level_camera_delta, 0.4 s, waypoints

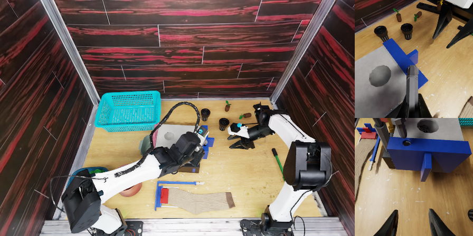R 243 742 451, -74 68 0, 0 0 100, 40. L 85 690 396, 52 61 60, 74 3 -67, 12. Camera 882, -1 78 63, 100 1 0

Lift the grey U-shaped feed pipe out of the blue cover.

R500500500500500500499 L509505486500547502488
